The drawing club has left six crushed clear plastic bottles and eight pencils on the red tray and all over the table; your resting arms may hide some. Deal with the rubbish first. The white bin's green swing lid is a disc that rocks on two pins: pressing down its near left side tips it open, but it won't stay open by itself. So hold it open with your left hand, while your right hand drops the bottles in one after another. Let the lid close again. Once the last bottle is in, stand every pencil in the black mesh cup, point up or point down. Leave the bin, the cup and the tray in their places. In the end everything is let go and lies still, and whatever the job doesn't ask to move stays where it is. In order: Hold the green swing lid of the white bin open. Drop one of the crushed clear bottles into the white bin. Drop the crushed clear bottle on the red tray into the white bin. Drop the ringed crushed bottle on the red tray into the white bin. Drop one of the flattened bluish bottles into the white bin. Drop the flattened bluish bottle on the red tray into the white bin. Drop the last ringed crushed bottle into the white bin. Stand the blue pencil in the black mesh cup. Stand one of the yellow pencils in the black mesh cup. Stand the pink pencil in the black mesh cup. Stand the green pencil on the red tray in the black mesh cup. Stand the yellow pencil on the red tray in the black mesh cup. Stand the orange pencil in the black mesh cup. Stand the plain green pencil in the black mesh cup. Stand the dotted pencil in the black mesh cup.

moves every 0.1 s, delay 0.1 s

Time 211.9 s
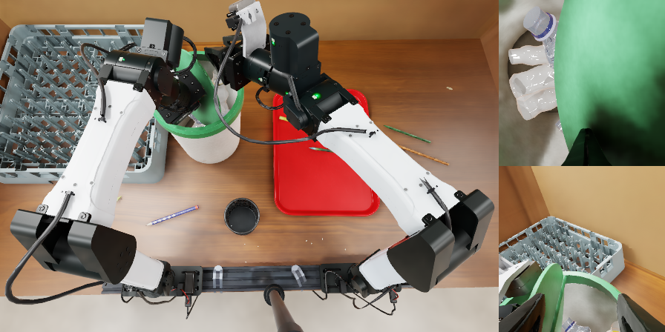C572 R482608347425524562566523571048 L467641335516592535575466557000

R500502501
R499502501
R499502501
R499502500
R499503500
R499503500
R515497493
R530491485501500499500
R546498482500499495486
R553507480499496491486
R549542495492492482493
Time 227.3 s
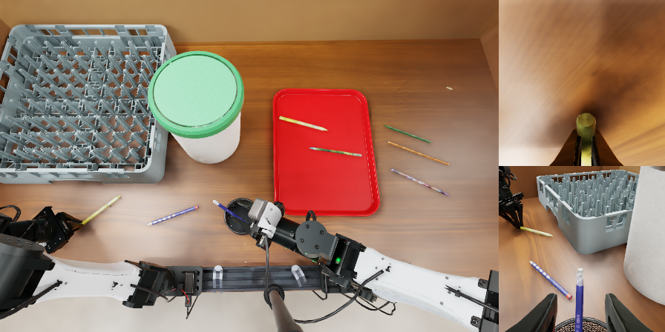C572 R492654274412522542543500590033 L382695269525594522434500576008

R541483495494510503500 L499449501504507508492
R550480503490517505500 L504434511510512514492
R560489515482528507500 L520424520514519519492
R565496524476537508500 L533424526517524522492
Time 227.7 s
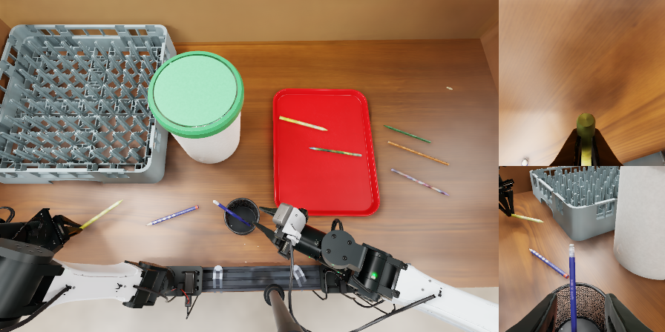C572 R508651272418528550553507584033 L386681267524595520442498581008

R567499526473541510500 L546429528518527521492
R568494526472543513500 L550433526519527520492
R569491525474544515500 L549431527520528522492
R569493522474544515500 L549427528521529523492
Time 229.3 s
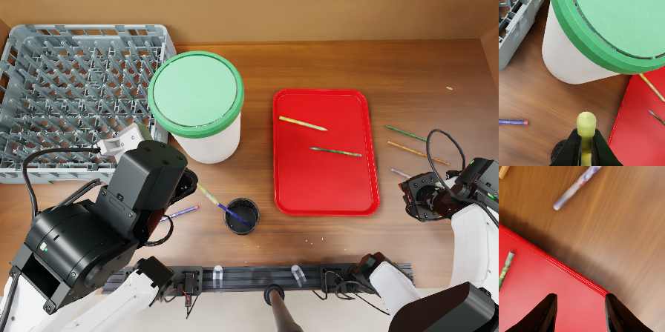C572 R603675292500593536531534411033 L470619290507575566586462534008

R575515503479545511500 L552511492523527522492
R575515503480545511500 L545523487520525520492
R565513502483540509500 L527532484515516512492
R555512502485535506500 L515535483510508504492
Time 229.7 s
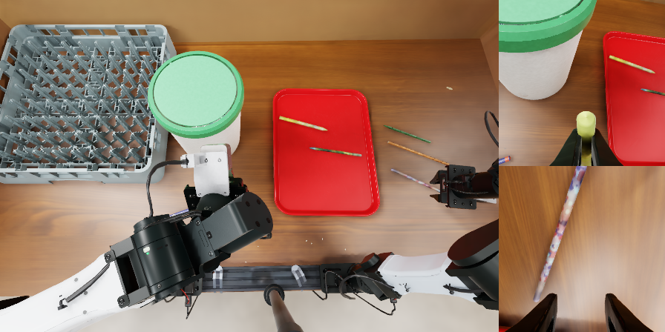C572 R628682294495599512479511403033 L493629287515562577599484495008

R541505504489526503500 L506542483506503500492
R533500507493520501500 L504544482504500496492
R521499505496513500500 L502542483503499494492
R513500502497508500500 L502539484502498493492
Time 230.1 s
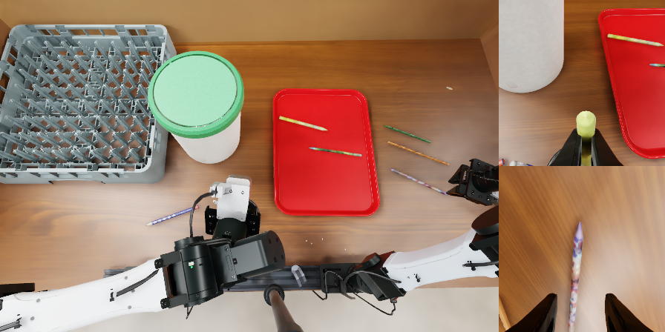C572 R638683295493600507460503408033 L495645282514560578599491489008

R507502499496505500500 L502529488501497493492
R506502500496503500500 L503520491501497493492
R506502500497502500500 L503503496501497491492
R506502500497502500500 L501492499500498491492
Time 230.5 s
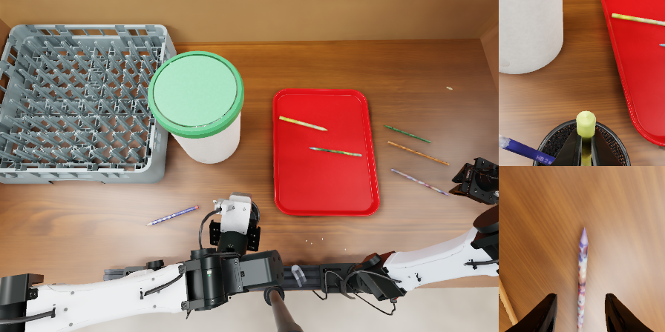C572 R639683296493600506456502410033 L496658278513560579599492490008

R504502499497501500500 L502488500500499491526
R503501499 L502488500500500492526
L502488500500500492518
L502489499500500492500
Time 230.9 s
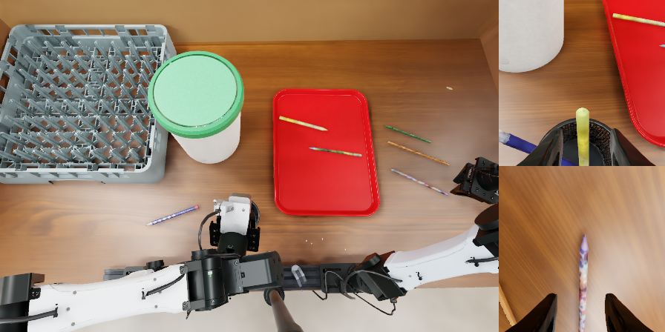C572 R640683295493600504455500411033 L496658278513559579599491491033

L503490499500500492500
L503490499500500492500
L502492499500500494500
L502496499499500496500
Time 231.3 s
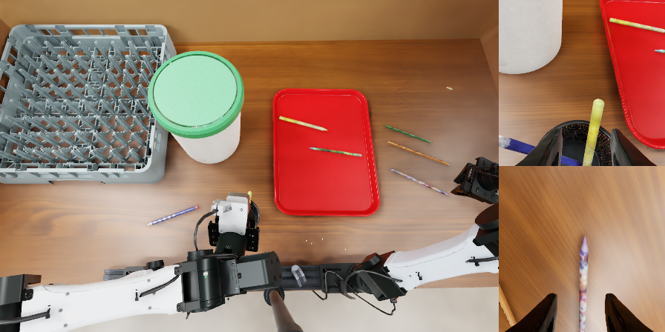C572 R641683295493600503455500411033 L496656278515558580599487491033

L502498500
L502499500
L502499499
L502500499
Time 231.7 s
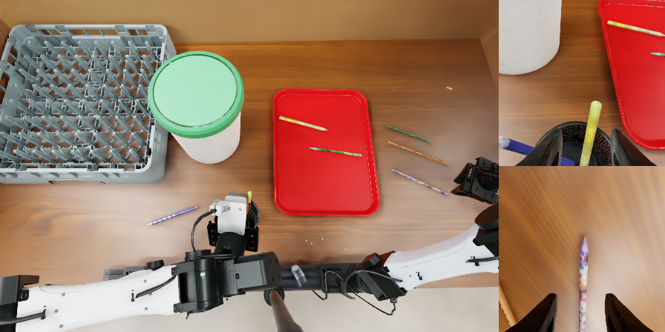C572 R641683295493600503455500411033 L496655278516558580598485491033

hold
hold
hold
hold
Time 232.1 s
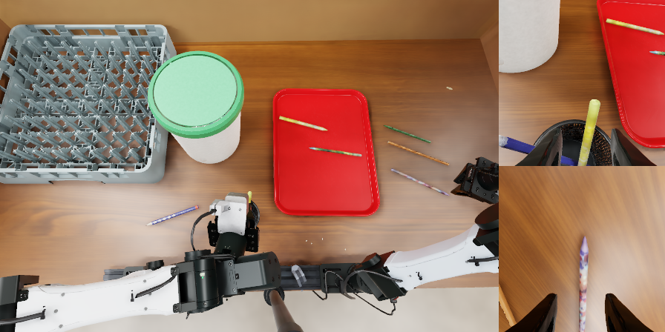C572 R641683295493600503455500411033 L496655278517559579598485491033

R499517499 L499485491501500498500
R498533497500501501500 L497472482501500497500
R494542494 L491456490501499495540
R488543489498500505500 L485446503502497494540
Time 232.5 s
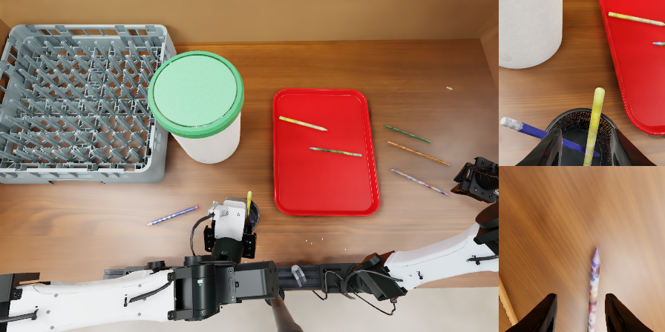C572 R642690296495600505455502411033 L494650273517561577599487489054

R491527492499500503500 L474443526503496495540
R494513494 L468445542503497498522
R496506496 L460450550502500504510
R496506496 L457455548501504509500
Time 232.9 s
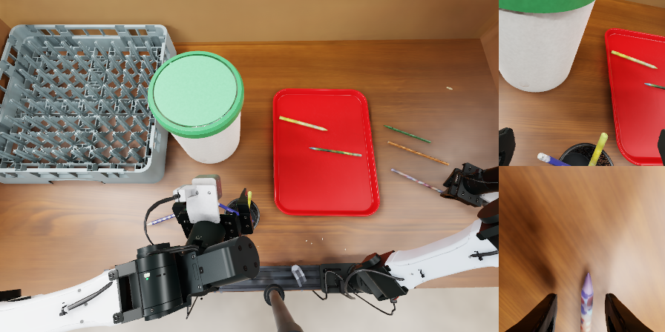C572 R641695296493600504455500411033 L484633284515557581597475500093

R496506496 L455473545494507515500
R496506496 L455488544487508517500
R496506496 L452495539484508514500
R496506496 L449502536483508511500
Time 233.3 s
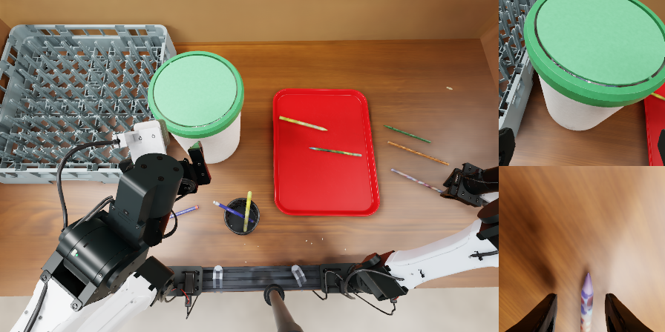C572 R641695296494600504455501411033 L459621303498562578598485515093

R495505495 L446504531484506508500
R495504496 L445504529486505506500
R497502498 L451503524489504504500
L456506520491503504500
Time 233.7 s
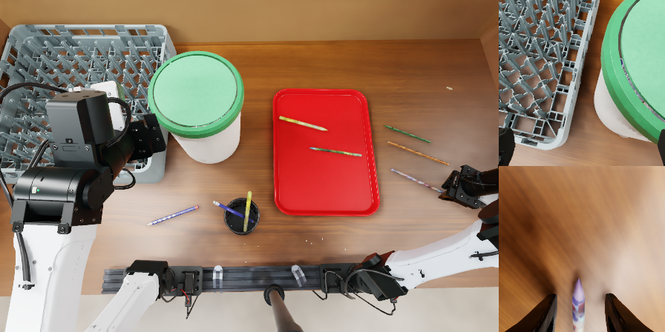C572 R640696294492600503455499411033 L436623313487575565597495524093

L471504514494503503500
L480500509497502503500
L491497504499503502500
L497497502500503501500
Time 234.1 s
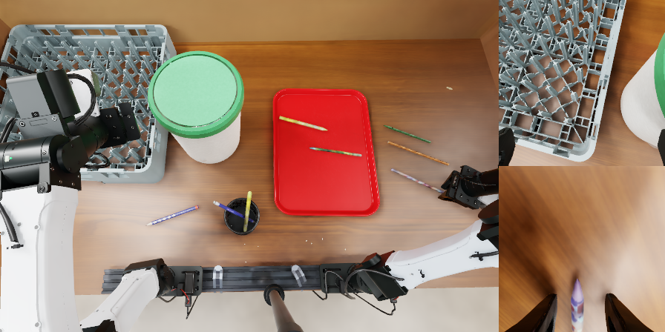C572 R640696294492600503455500411033 L427624316484577562597499526093

L500499502499503500500
L501499502
L500499502
L500500502
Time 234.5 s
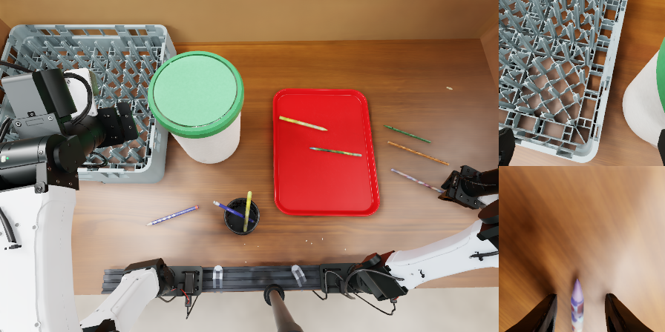C572 R640696294492600503455500411033 L427624316485577562597499525093

L500501502
hold
hold
hold
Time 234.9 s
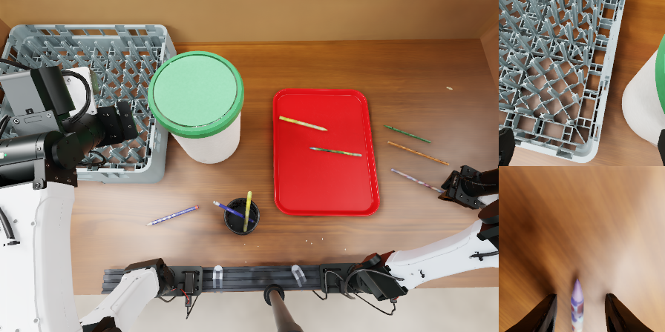C572 R640696294492600503455500411033 L427624316486578562597499523093

hold
hold
hold
R500500500500500500480
R500500500500500500480
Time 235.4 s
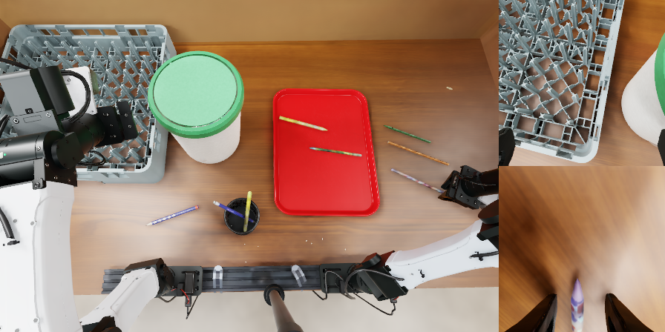C572 R640696294492600503455499411028 L427624316486578562597499523093

R500500501500500500476
R500500501500500500486
R500500501500500500493
R500500501500500500494
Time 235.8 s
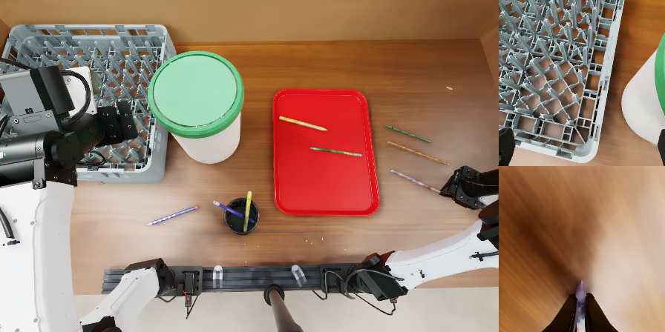C572 R640696294492600503455499411007 L427624316486578562597499523093

R500500501500500500494
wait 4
R502480501501499498494
R503460501503497496494
R485449500507488494494
R473439505512480490494
R451440503518469486494
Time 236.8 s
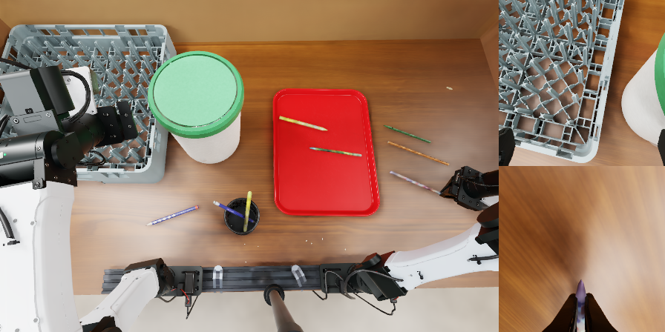C572 R637690292492600504459500409007 L427624316486578562597499523093

R434451502520461484494
R425458498521457484494
R422459496521455485494
R420461493521454486494
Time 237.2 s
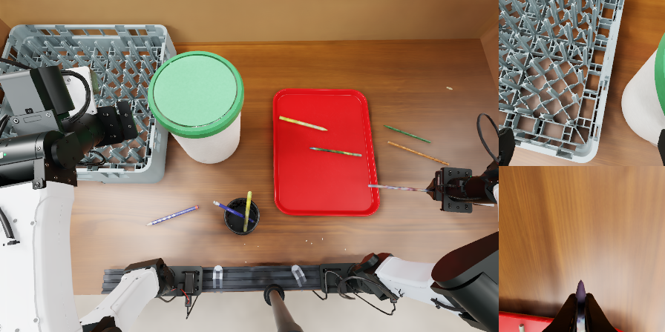C572 R615675291501598522497522403007 L427624316486578562597499523093

R418463491520454487494
R419465490520455486494
R423465491521456485494
R424465492523459486494
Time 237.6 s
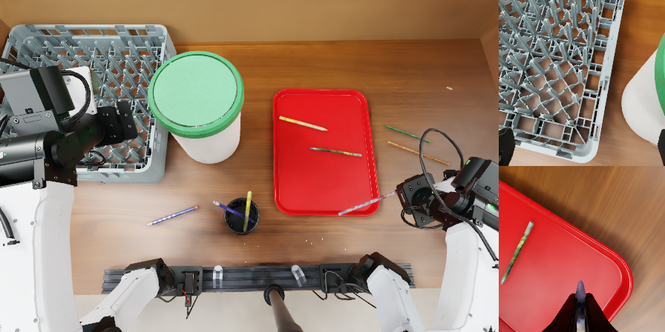C572 R588663288499590544547539421007 L427624316486578562597499523093

R425465492523462489494
R425459492525464491494
R427453493526468492494
R430456494525470491494
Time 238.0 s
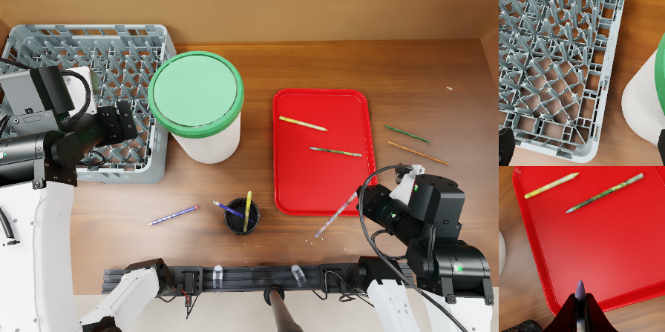C572 R558650286479575563583548471007 L427624316486578562597499523093

R434457496524474491494
R438455498527475491494
R439453501530474491494
R437453498532471492494
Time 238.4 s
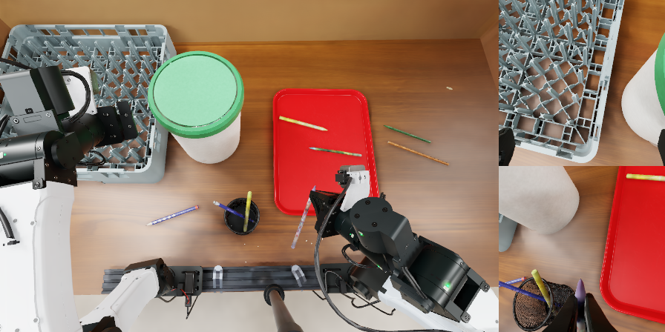C572 R529640282454562564588542523007 L427624316486578562597499523093

R433452495532467493494
R432453492533465495494
R431454491533463496494
R441468488529464496494
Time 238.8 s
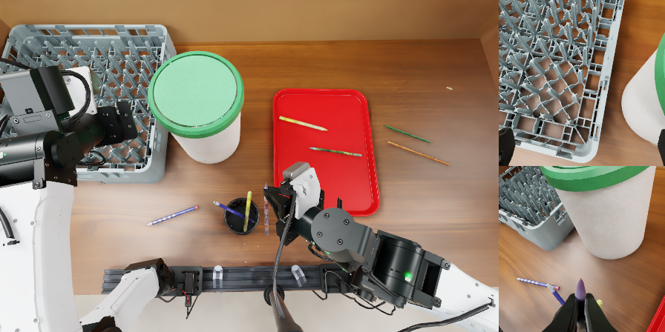C572 R501628281431543558571522567007 L427624316486578562597499523093

R448480486526466496494
R467498486521473498494
R480513488516479499494
R499535487510487499494
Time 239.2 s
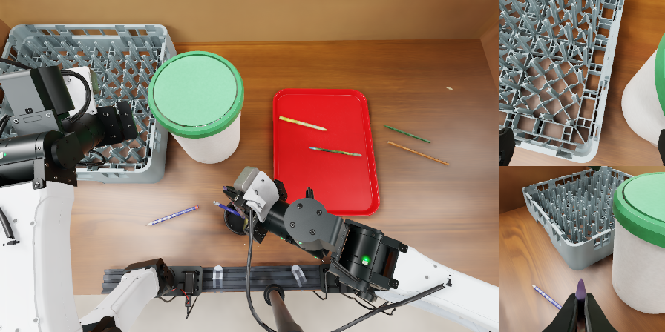C572 R487626279418532546550505586007 L427624316486578562597499523093

R510547487506492500494
R515554490503496499494
R516551492
R513539495
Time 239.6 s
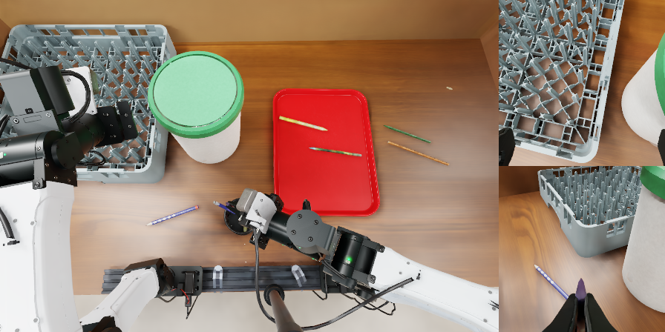C572 R489645274413530540542499591007 L427624316486578562597499523093

R510531497
R506510500500501501494
R504494501500502503494
R502488502500502504528
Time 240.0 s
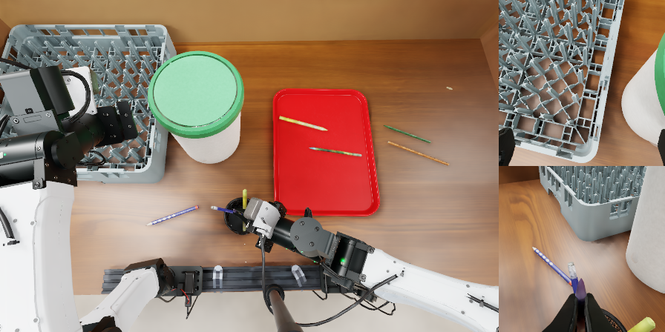C572 R491653273414531540542499591007 L427624316486578562597499523093

R502488502500502504528
R502489502500502503518
R502489501500501503500
R502489501500501503500
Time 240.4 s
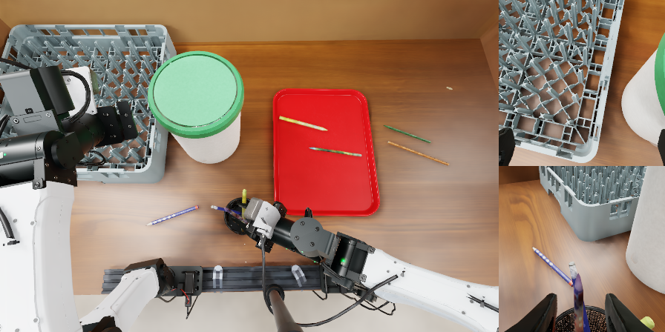C572 R491654273414532540542499591033 L427624316486578562597499523093

R501488502500501504500
R501490502500502503500
R500493502
R500494501
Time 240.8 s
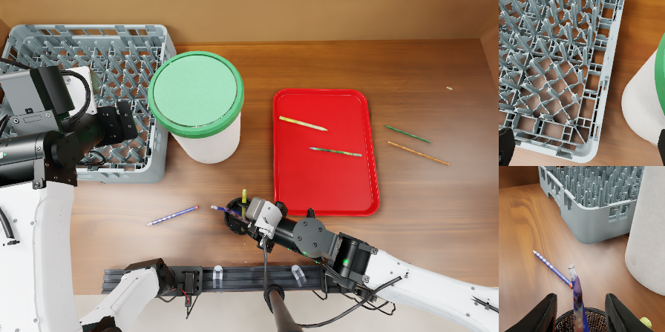C572 R492652273414530540542500591033 L427624316486578562597499523093

R499495502
R499495502
R498495502
R498495501
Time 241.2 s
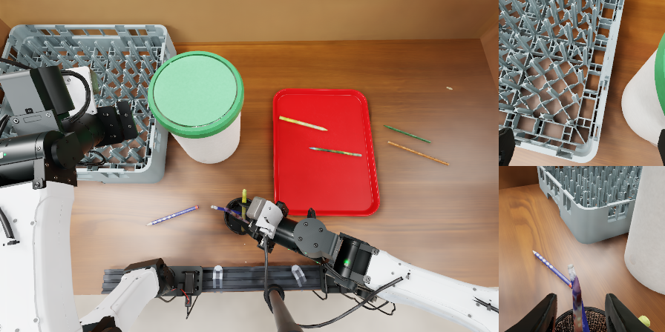C572 R492651273414530541543500590033 L427624316486578562597499523093

R499497501
hold
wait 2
R511492496501499501500
R522483493
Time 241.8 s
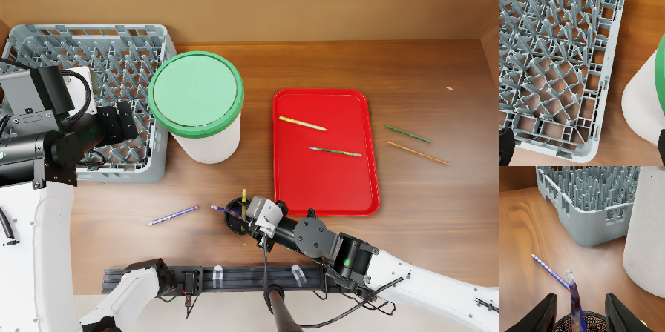C572 R492651274414530541543500590033 L427624316486578562597499523093

R532479499502498499500
R536482506502497495500
R535506522498493485500
R532527531493489478500
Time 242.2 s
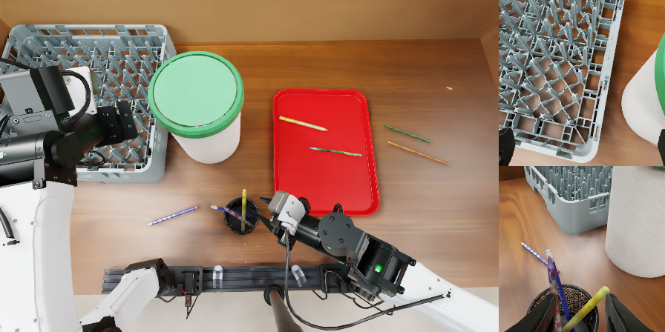C572 R505647277419536546549499587033 L427624316486578562597499523093

R531538537491485473500
R531540536490480472500
R534531541493479472500
R537528547496479470500
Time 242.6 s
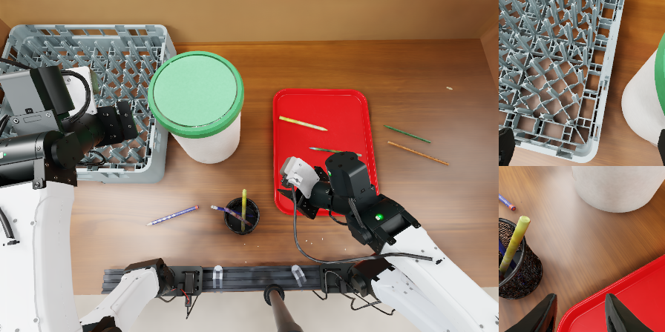C572 R522663294439574530546502589033 L427624316486578561597499523093

R539529551496478468500
R543534552495480465500
R546537553494481463500
R549537551492483461500
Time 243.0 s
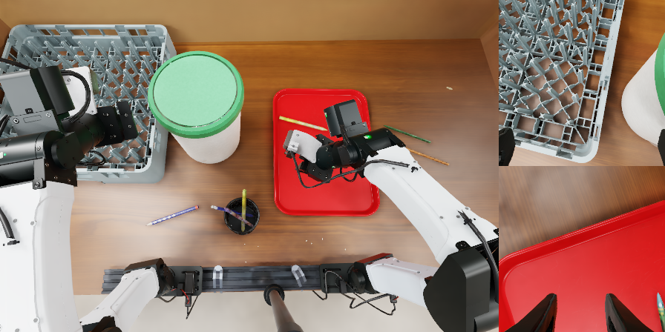C572 R535672311466593512531500595033 L427624316486578561597499523093

R547534545492485463500
R544531539493487466500
R532520527496490474500
R522512520498493481500
